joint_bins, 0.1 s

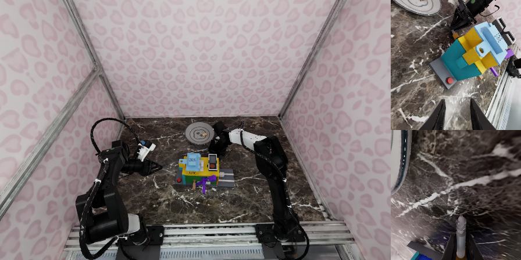R joints 27 130 97 -43 -21 48, 405 -31 18, 3 42 -91, -31 -86 -41, 10. L joints 16 77 54 -65 55 46, 251 234 169, 25 -78 -58, -59 -59 55, 33. Camera -140 64 874, 66 -1 -75, -2 -100 0

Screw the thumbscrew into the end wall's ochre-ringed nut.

128 125 133 121 124 136 0 119 128 133 139 124 144 135
